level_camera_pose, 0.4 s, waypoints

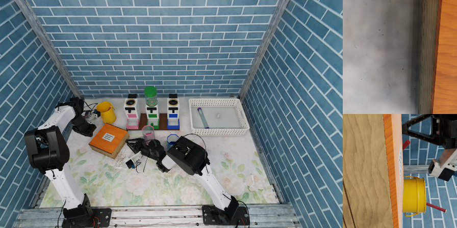R -228 794 454, -91 4 42, -3 -100 4, 37. L -449 791 502, 2 100 7, 92 1 -39, 0. Camera 867, 0 77 64, 100 0 0
R443698363409504542497400504037 L388698375502600507592501461000

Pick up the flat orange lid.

R441699362408500540500400500036
